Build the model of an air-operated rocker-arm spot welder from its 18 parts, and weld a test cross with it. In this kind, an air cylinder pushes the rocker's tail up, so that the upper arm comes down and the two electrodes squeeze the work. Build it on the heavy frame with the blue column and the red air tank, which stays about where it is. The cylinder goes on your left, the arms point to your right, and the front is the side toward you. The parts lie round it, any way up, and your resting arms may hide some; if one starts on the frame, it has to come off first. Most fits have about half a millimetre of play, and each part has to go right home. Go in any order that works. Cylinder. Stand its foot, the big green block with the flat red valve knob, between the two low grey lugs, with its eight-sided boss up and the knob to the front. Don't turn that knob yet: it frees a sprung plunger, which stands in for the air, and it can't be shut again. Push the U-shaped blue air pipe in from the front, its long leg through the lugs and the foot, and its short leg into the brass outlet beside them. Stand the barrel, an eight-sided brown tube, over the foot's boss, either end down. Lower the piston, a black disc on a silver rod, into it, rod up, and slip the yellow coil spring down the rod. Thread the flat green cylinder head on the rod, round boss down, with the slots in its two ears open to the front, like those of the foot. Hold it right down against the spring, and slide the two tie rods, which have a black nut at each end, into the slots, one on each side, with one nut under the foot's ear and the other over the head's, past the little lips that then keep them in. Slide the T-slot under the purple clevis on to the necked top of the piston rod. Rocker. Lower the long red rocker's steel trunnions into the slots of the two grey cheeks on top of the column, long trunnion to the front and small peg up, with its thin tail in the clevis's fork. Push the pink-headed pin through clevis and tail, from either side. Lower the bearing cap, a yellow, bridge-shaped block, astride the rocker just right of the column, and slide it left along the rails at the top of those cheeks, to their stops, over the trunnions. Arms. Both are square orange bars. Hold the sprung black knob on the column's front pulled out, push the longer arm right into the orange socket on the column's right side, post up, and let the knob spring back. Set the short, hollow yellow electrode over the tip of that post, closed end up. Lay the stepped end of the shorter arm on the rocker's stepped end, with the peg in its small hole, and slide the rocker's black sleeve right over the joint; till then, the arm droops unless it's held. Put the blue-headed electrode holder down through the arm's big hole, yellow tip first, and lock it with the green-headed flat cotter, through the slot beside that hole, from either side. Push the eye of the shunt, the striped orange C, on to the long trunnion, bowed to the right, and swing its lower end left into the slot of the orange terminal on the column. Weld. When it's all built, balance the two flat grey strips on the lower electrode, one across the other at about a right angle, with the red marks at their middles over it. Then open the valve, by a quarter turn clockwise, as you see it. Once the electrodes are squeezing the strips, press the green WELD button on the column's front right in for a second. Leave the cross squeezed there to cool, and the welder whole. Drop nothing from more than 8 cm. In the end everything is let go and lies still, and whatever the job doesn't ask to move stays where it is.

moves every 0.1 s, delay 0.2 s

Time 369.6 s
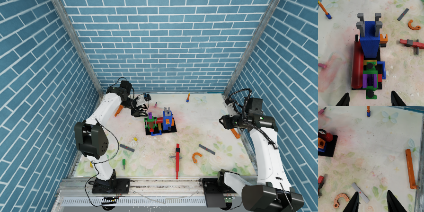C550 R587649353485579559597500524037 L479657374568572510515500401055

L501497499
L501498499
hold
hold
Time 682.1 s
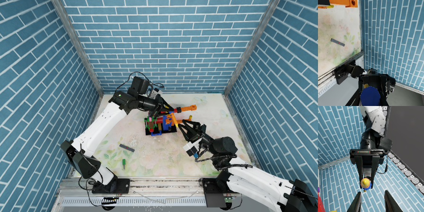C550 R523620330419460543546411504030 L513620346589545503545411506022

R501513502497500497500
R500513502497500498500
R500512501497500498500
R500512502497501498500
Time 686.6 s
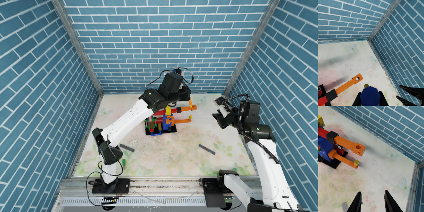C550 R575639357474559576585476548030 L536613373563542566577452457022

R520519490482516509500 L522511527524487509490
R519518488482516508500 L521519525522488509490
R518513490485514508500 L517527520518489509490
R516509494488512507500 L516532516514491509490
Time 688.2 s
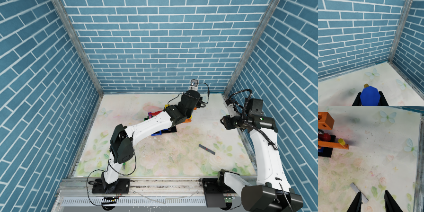C550 R588650353486579560597499523030 L548623383542517589591489459022

L506526502498499503490
L506524502498499503490
L506524502498499503490
L506524502498499503490
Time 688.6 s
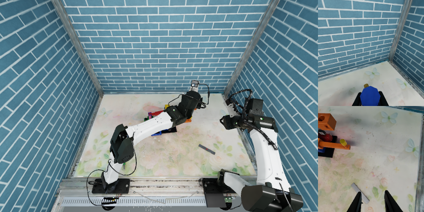C550 R588650353485579560597501523030 L549625383542518589591489459022

L505522502498499503490
L503515501
L500504501
L498496500
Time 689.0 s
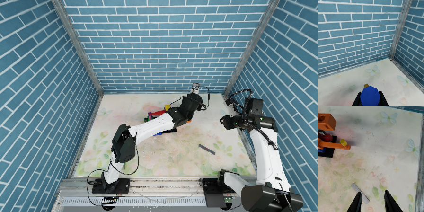C550 R588650353485579560597501523030 L550631384541521589591492460022

L498495500
L499495500
L499496500
L499496500
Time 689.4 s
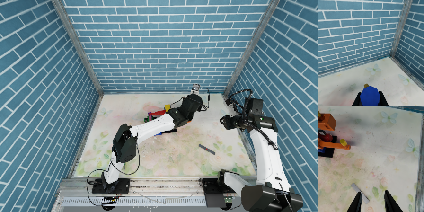C550 R588650353485579560597500523030 L550632384541521589591492460022

L499496500
L499496500
L499496500
L499497500
L499497500
L499497500
L499497500
L499496500
L499497500
L499497500
L499497500
L499497499
L499498499501499500490
L499499498
L498500498
L499501497501498500490
L499502497
L499502497
L500502497
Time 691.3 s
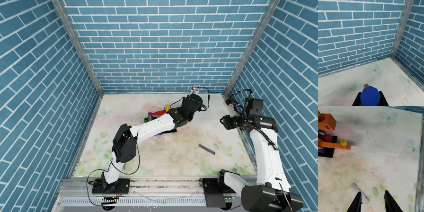C550 R588650353485579560597500523030 L550631384539520590592492462022

L500503498
L500503497
L500502497
hold
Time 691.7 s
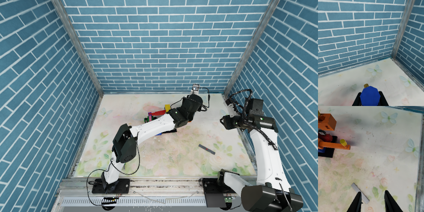C550 R588650353485579560597500523030 L550632384539520590592492462022

L499497499
L499497500
L499497500
L499498500
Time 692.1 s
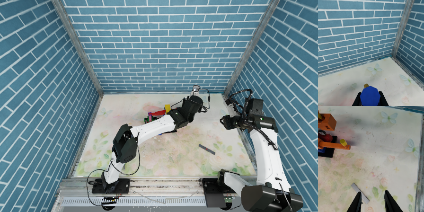C550 R588650353485579560597500523030 L550633383539521590592492462022

hold
hold
hold
hold
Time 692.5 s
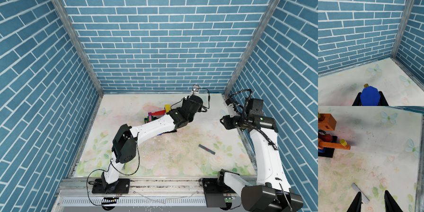C550 R588650353485579560597500523030 L550632383539520590592492462022

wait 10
L500502501
L501504501
L501505501
L501505501
L501506501
L501505501
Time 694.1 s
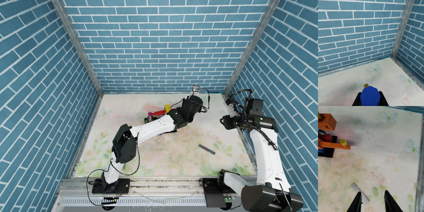C550 R588650353485579560597500523030 L550633383539520590592492462022

L501505501
L501505501
L501505501
L502505501
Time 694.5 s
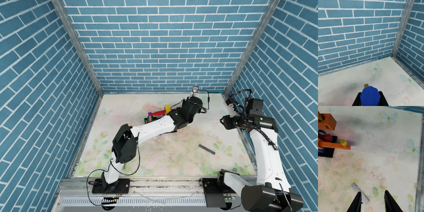C550 R588650353485579560597500523030 L550634383539520590592492462022

L502505501
L502506501
L502508501
L502508501
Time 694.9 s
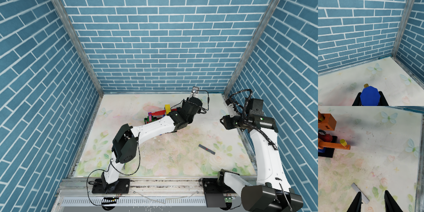C550 R588650353485579560597500523030 L550635383539520590592492462022

L502507501
L502508501
L502507501
L502505501
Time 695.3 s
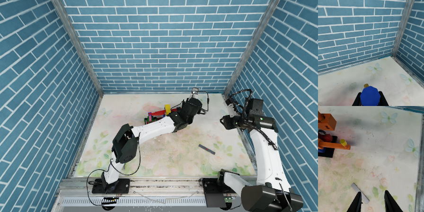C550 R588650353485579560597500523030 L550636383539520590592492462022

L502505501
L502505501
L502505501
L502505501
L502504501
L502505501
L502505501
L502505501
L502505501
L502505500
L501504500
L501504500
L501502500
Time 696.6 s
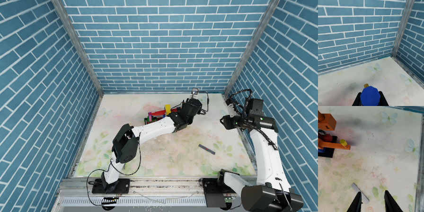C550 R588650353485579560597500523030 L550637383539520590592492462022

L501502500
hold
hold
hold
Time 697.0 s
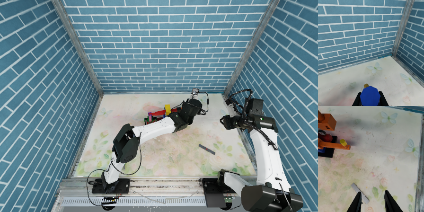C550 R588650353485579560597500523030 L551638383539520590592492462022

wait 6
L499498500
L499498500
L499500500
L500502500
L500504500
L500506500
L500509500
L501512500
L501513500
L501514500
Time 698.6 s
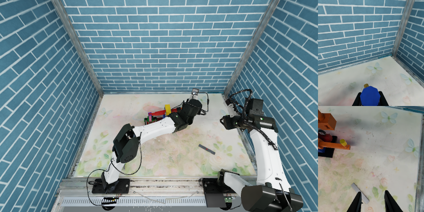C550 R588650353485579560597500523030 L551638383539520590592492462022

L502516500
L502517500
L502518500
L502518500
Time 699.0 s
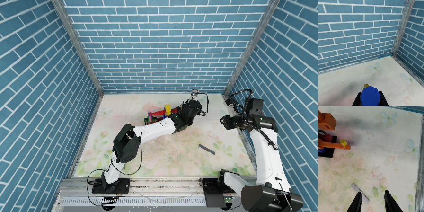C550 R588650353485579560597500523030 L551640383539519590592492462022

L502517500
L502517500
L502518500
L502517500
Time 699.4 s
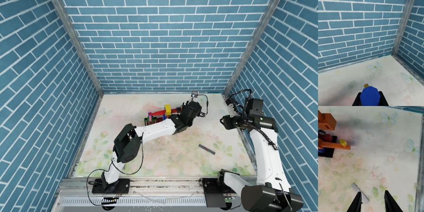C550 R588650353485579560597500523030 L551642383539519590592492462022

L502518500
L502519499
L502518499
L502518499
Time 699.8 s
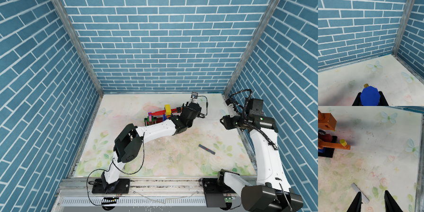C550 R588650353485579560597500523030 L551645384538519590592492463022

L502517500
L502517500
L502517500
L502516499
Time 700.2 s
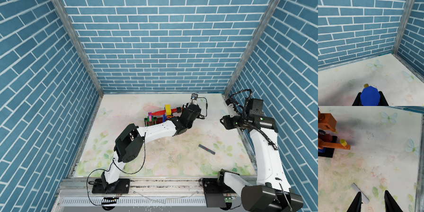C550 R588650353485579560597500523030 L552647384538519590592492463022

L501515499
L501513499
L501511499
L501511499
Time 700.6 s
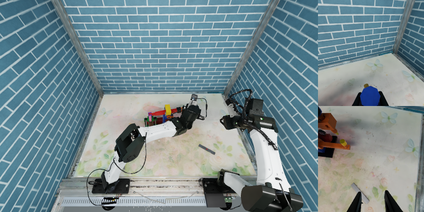C550 R588650353485579560597500523030 L552649384538519590592492463022

L501511499
L501511499
L501510499
L501507499
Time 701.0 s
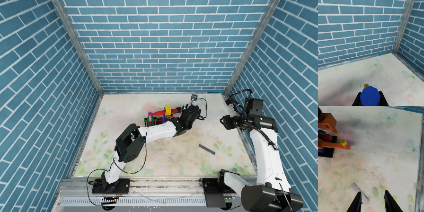C550 R588650353485579560597500523030 L552649384538519590592492463022

L500504500
L500502500
hold
hold
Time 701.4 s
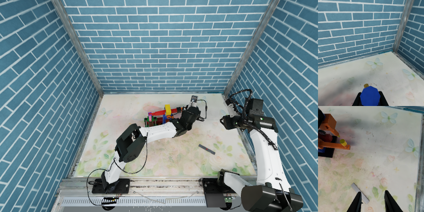C550 R588650353485579560597500523030 L552651383538520590592492462022

hold
L500500500499500500524
L500500500499500500524
L500500500500500500520
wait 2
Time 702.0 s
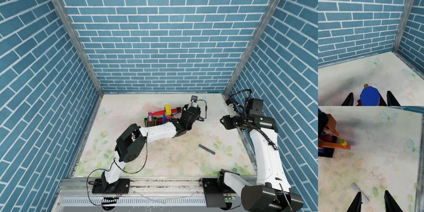C550 R588650353485579560597500523030 L552651383539520590592492462044

hold
L499497498
L498494496
L497494494
L496493491
L493490486
L491483483
L489478482
L490479486502499498500
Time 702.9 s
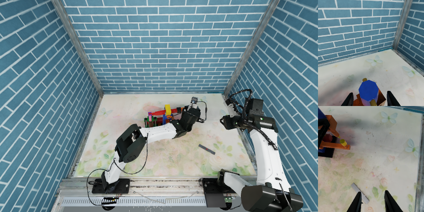C550 R588650353485579560597500523030 L552653381539521590592493462044

L490479489502498498500
L489477491502498497500
L489473491503498496500
L488472490503498496500
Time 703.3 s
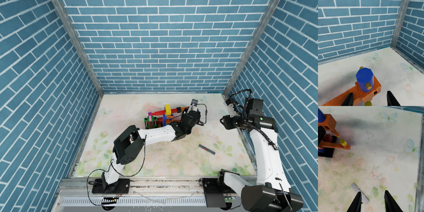C550 R588650353485579560597500523030 L551654378540522589592494461044

L489471489503498496500
L490471490503498496500
L491473493502498496500
L491475496502498496500
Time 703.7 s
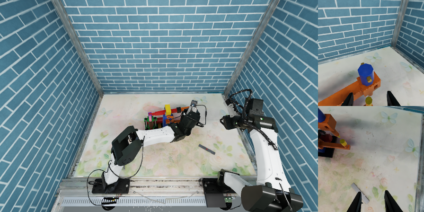C550 R588650353485579560597500523030 L550653375540522589592495461044

L491478497502497497500
L491479497502498497500
L491479497502498497500
L493481498502498497500
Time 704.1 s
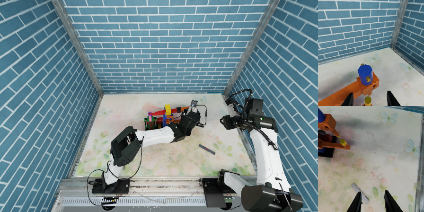C550 R588650353485579560597500523030 L550651374540522589592494461044

L496487499
L499496499
L501502500
L501503500
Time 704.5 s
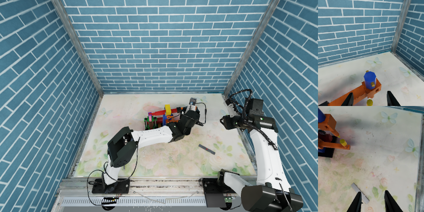C550 R588650353485579560597500523030 L548646374538519590592492463044

L501503501
L501502501
L501502501
L501502501
L501502500
L501502501
L501502501
L501502500
L501502500
L501502500
L501502500
L501502500
L501502500
hold
L501502501
L493509499495502505496
L486515498490503510500
L471513495486503513500
L458502492485502514500
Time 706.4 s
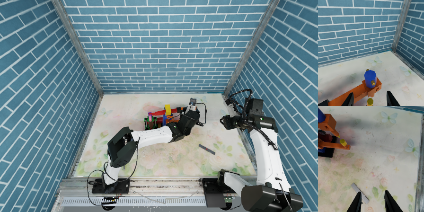C550 R588650353485579560597500523030 L548649373539523589592495461041

L453489493487500511500
L451485490488500509500
L452491487488500509500
L450497485487500510500
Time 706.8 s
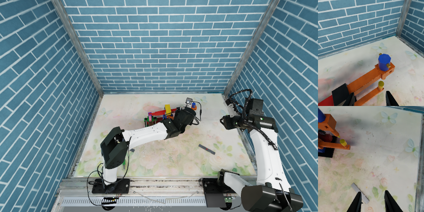C550 R588650353485579560597500523030 L538649372536538585592500461041

L461500488489500508500
L459500486489499508500
L458501484489499508500
L452498482488499508500
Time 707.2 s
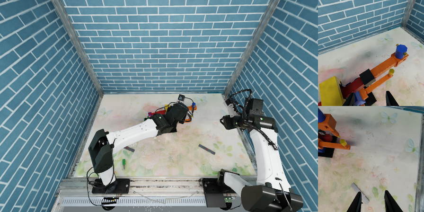C550 R588650353485579560597500523030 L526646369533548581592503461041

L447496480488498507500
L446500478487498507500
L450506478487499508500
L453519480484499509500
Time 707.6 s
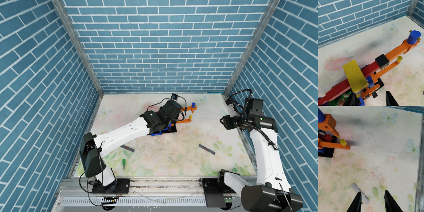C550 R588650353485579560597500523030 L514644365528558576592505462041

L455528482482499510500
L460532484482499509500
L460533482482499508500
L460531479481499507500
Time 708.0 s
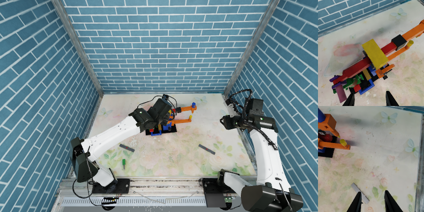C550 R588650353485579560597500523030 L501647361522569568593507463041

L461527479482498507500
L461525476482498506500
L460526473481497506500
L461525472481497506500
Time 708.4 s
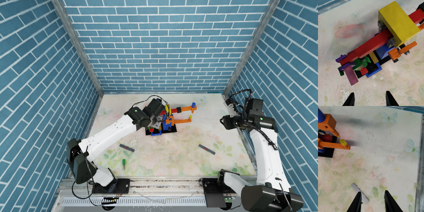C550 R588650353485579560597500523030 L491655357516581556593507464041

L461523470480496506500
L461523466479496505500
L464521467480496505500
L464519463479495504500
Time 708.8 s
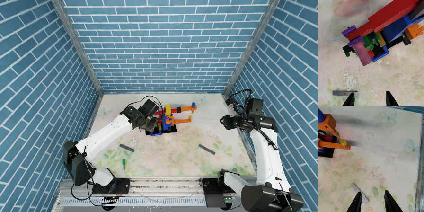C550 R588650353485579560597500523030 L479663351509591540594506467041

L464518460478495504500
L467516462480495503500
L467514458478494503500
L467513455477494503500
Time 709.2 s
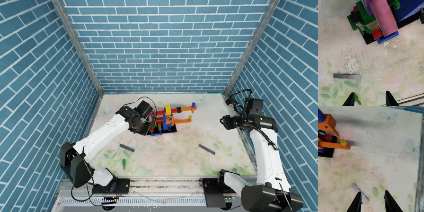C550 R588650353485579560597500523030 L471667345505596526596503471041

L471511459479494503500
L471510454477493502500
L472508450476492502500
L476506455479493502500
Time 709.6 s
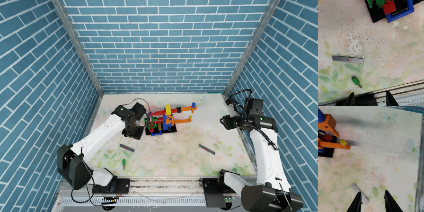C550 R588650353485579560597500523030 L464670337502599510597500477041

L477504454478493501500
L477503454478492500500
L475514467479488500500
L475524481482486499500
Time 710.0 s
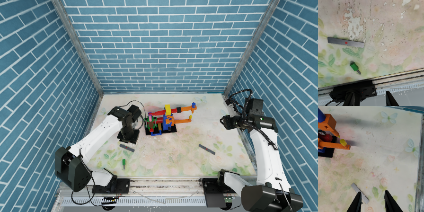C550 R588650353485579560597500523030 L458672328503600495599497484041

L476533492485486500500
L477538498486488501500
L480537501488490501500
L485528499491492501500
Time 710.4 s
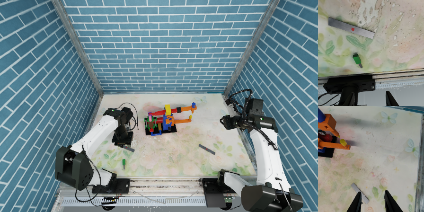C550 R588650353485579560597500523030 L449681326505598481600495503041

L487522491490494501500
L489519484489495501500
L489518479487495501500
L492513479489496501500
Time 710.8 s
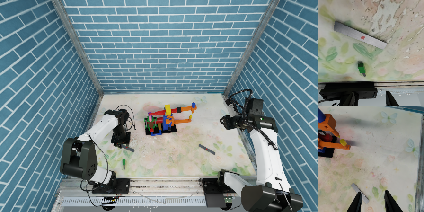C550 R588650353485579560597500523030 L446688329506597478599496511041

L493510479489497501500
L493508480490497500500
L492509478489496501500
L493509478488497501500
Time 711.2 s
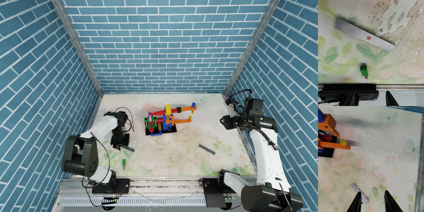C550 R588650353485579560597500523030 L444692328506596475599498515041

L494509478488497501500
L494508478488497501500
L494507478489497501500
L495504479489498500500
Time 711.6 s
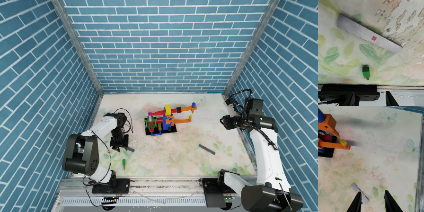C550 R588650353485579560597500523030 L442695326506596472598498517041

L496502480490498500500
L497501481490498500500
L497501481491499500500
L498501481491499500500
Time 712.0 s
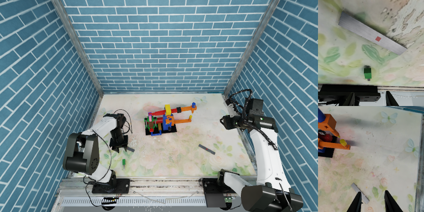C550 R588650353485579560597500523030 L441696326507595470598499519041

L498501480491499500500
L498500482491499500500
L499498486493500500500
L499498491495500500500
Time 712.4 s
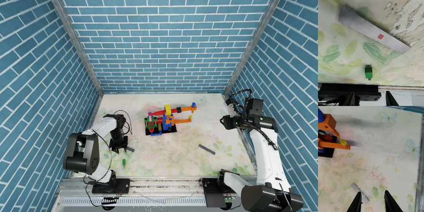C550 R588650353485579560597500523030 L441697323507594467598500520041

L500498494
L500499497
hold
hold
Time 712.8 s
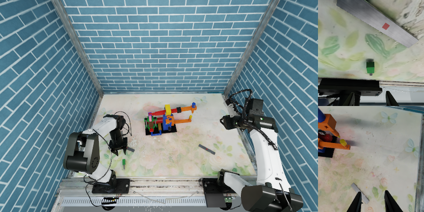C550 R588650353485579560597500523030 L441696321507593463598501520041

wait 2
L501508497
L502516494499500500500
L503523493499500499500
L504525498
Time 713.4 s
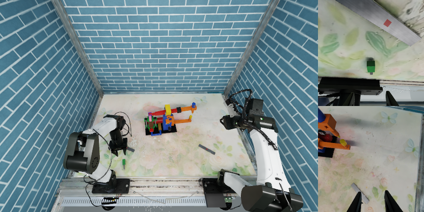C550 R588650353485579560597500523030 L441697320507592461598501520041

L503519504503500499500
L503517505504500499500
L504515506505500499500
L504515503504500499500
